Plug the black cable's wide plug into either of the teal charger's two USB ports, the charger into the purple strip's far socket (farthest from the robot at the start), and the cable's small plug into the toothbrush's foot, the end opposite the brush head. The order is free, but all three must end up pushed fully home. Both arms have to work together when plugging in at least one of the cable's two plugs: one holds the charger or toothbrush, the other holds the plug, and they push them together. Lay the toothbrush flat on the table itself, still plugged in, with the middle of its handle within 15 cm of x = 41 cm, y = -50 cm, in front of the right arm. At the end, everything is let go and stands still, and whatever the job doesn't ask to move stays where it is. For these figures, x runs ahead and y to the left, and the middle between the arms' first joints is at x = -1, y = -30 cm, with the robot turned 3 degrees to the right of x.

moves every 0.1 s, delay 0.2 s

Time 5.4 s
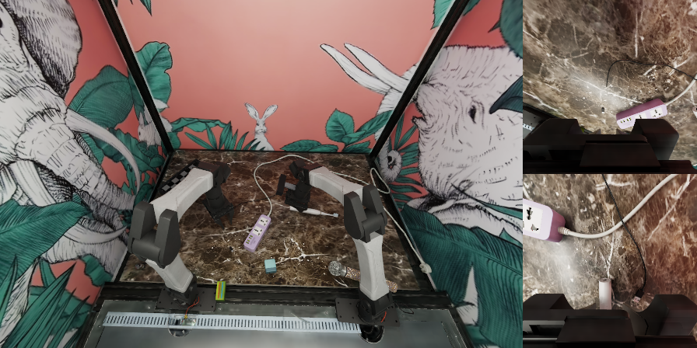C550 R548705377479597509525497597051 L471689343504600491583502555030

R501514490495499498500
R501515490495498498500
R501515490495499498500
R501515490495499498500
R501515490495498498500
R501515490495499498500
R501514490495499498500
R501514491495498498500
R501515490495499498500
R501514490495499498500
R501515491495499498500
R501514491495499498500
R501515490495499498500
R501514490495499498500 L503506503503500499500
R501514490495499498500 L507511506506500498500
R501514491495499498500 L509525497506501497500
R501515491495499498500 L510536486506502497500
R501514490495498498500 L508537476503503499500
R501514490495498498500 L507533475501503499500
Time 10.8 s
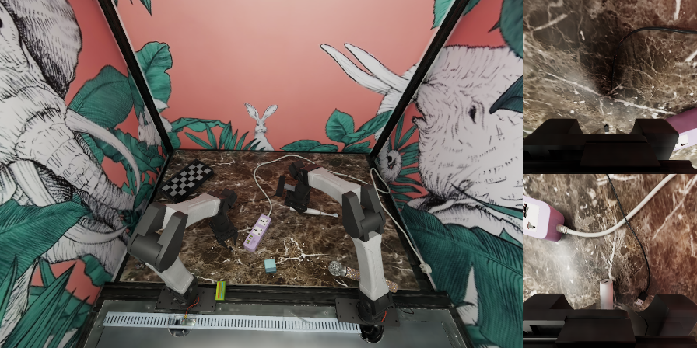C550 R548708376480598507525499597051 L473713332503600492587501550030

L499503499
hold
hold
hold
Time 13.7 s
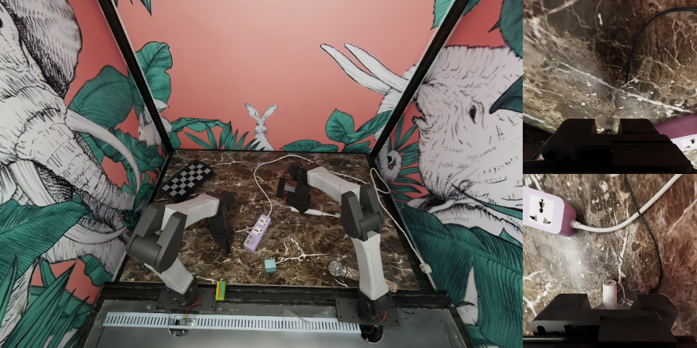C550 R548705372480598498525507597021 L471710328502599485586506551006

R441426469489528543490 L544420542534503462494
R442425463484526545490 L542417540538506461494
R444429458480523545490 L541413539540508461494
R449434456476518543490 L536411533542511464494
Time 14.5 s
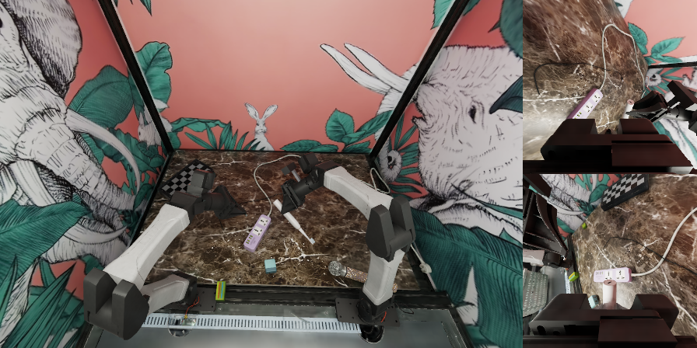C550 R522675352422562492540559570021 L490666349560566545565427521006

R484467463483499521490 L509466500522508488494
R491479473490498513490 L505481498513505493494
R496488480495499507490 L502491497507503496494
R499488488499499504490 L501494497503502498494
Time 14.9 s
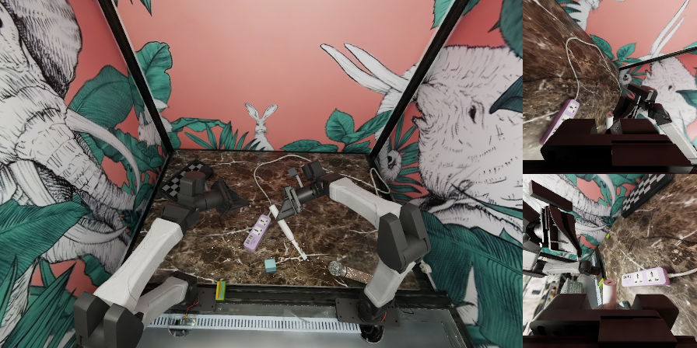C550 R518668341410540484527581552021 L494655350572543555553415496006

R499487492501500504490 L501494498502502499494
R499485494501499504490 L502492498503502499494
R499485494501499504490 L502492498503502499494
R499486493501499504490 L502492498503502499494
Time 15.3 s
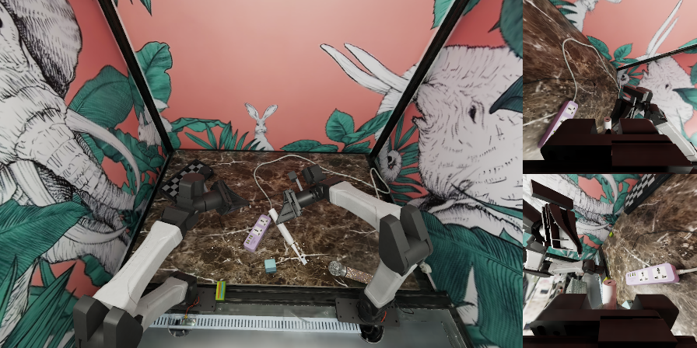C550 R517669338409538482526583549021 L494655349573541555552415494006

R499486494501499504490 L502492498503502499494
R499486494501499503490 L502492498503502499494
R499486494501499503490 L502493498502502499494
R499486494501500503490 L501493499502502499494
R499486494501499503490 L501494500
R499486494501499503490 L501495500
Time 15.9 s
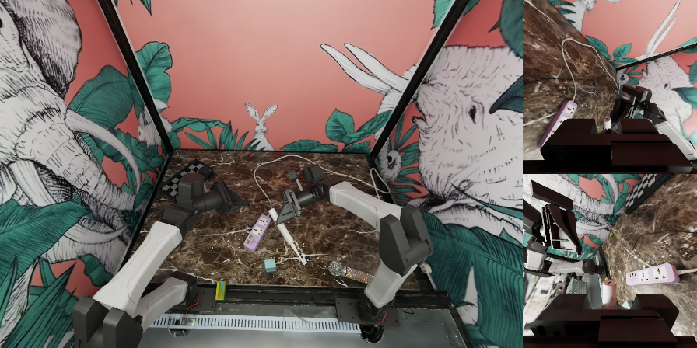C550 R517669338409538482525584549021 L494655349573540555552415493006

R499486494501499503490 L501495501
R499486494501499503490 L500495501
R499486494501499503490 L500495501
R499487494501500503490 L500495501
R499490495 L500495501
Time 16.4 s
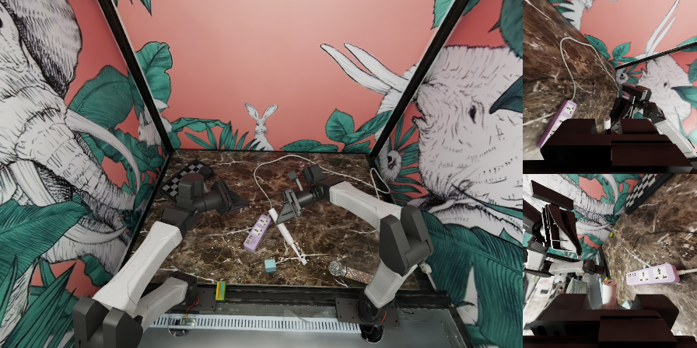C550 R517668338409538482525583549021 L494654349574540554551415493006

R500495497 L500495501
L500495502
R500504499 L500495502
R500504499 L500495502
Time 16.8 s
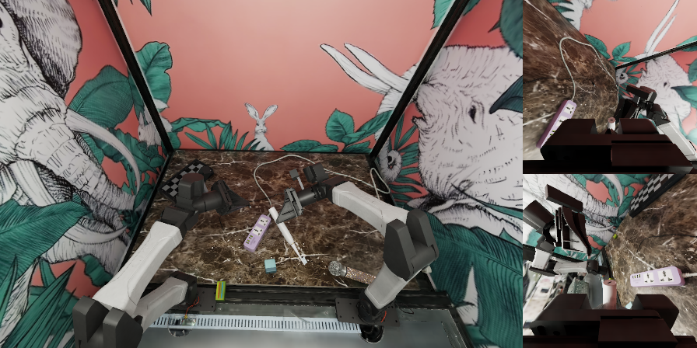C550 R517664337408536482523583551021 L494654349574540554551415492007

R500504499 L500496502
R500503500 L500496502
R500503500 L500497501
R500503500
R500503500
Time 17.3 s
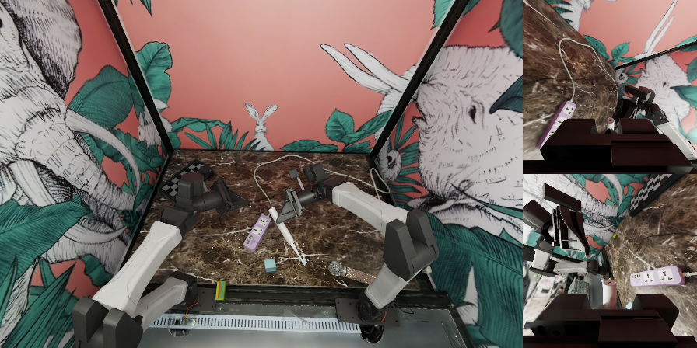C550 R517665337408536482523583550021 L494654349574539554551415492007

R500502500
R500502500
R500502500
R500502500
R500502500
R500502500
R500502500
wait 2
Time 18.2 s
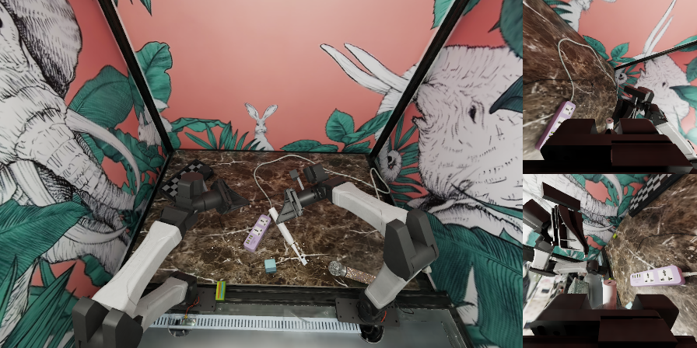C550 R517665337408536482523584550021 L494653349574539554551414491007

hold
hold
hold
L503502502
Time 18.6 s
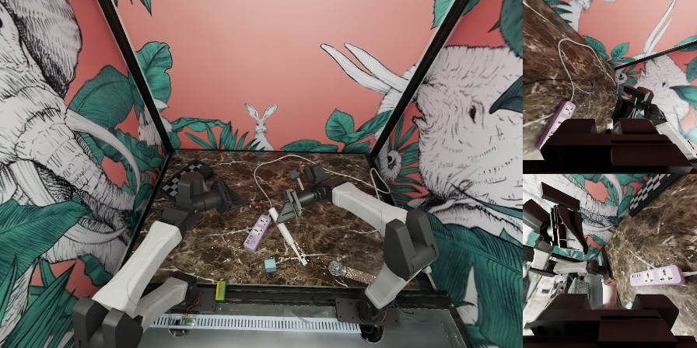C550 R517665337408536482523584550021 L494653349574539554551414491007

L505503504500500499494
L512506509501501498494
L518510514501502497494
L523514517500503496494
L524517518500502495494
L524518518500502495494
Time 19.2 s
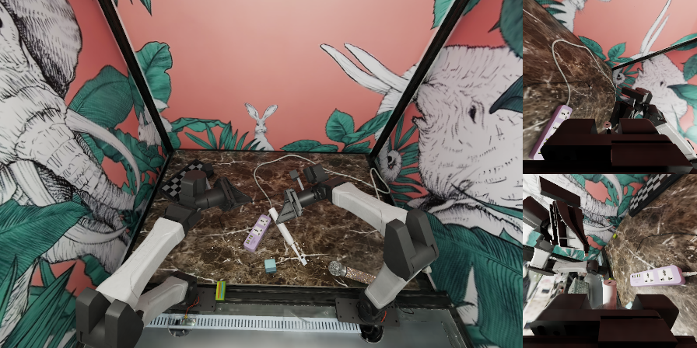C550 R517665337408535482523584550021 L497653352576536554549414487007

L524517517500502495494
L521514512501501496494
L518513506501500496494
L513511499
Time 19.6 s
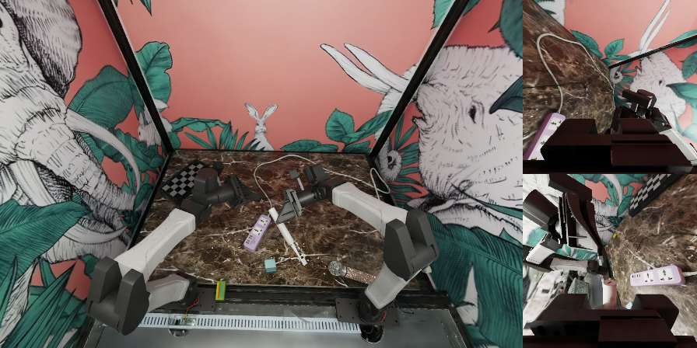C550 R517665337408535482523584550021 L505657357580532551545412485007

L509512496
L506513494497498500494
L504514493496497500494
L504515492496498501494
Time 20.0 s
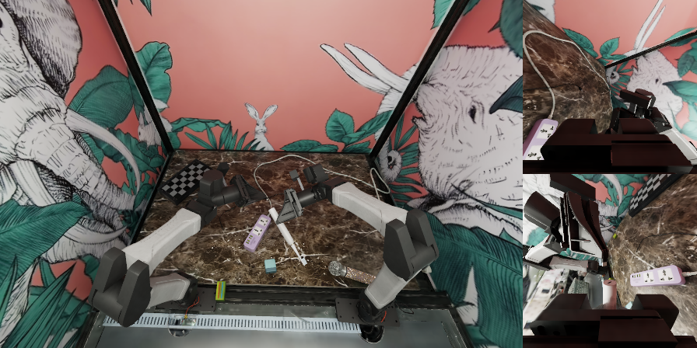C550 R517665337408535482523584550021 L509657358582528550542411481007

L503514491496498500494
L502511492497498500494
L501510493497498500494
L501508495498498500494
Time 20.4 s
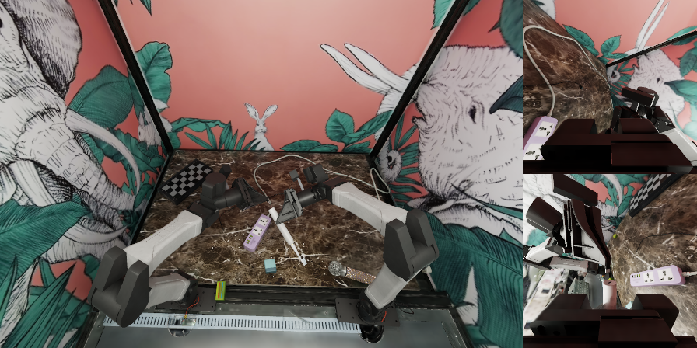C550 R517665337408535482523584550021 L510659356582529550543411482007

L500509496498498500494
L500509496497498501494
L499509496497498501494
L499509496497498501494
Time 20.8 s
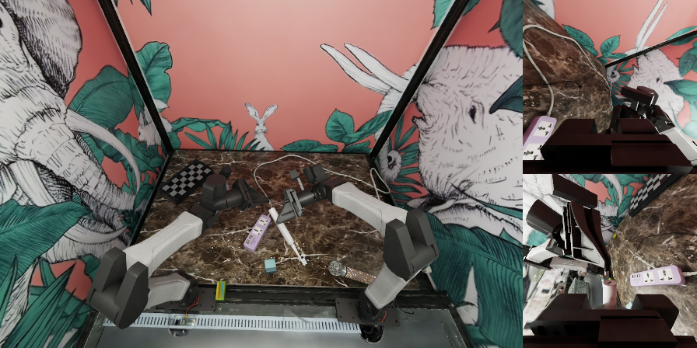C550 R517665337408535482523584550021 L511659356581528551542411482007

L499509496497498501494
L499510496497499501494
L499510496497499501494
L500510495496499501494
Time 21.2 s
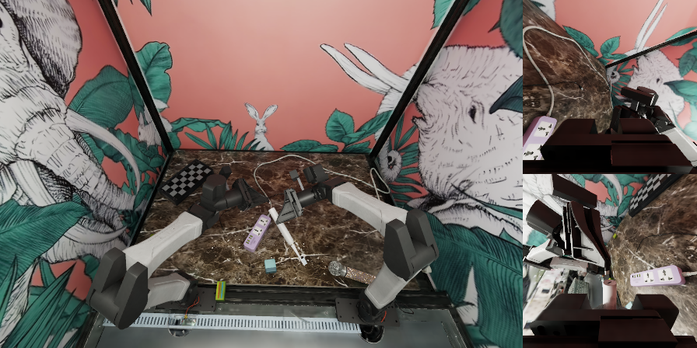C550 R517665337408535482523584550021 L511659356581528551543411482007

L500510495496499501494
L500510495497499501494
L499510496497499501494
L499510496496499501494
L499510496496499501494
L499510496496499501494
L500510496496499501494
L499510496496499501494
L499510496497499501494
L499510496497499501494
L499510496497499501494
L499508496497499501494
L500508496497499500494
L499508496497499500494
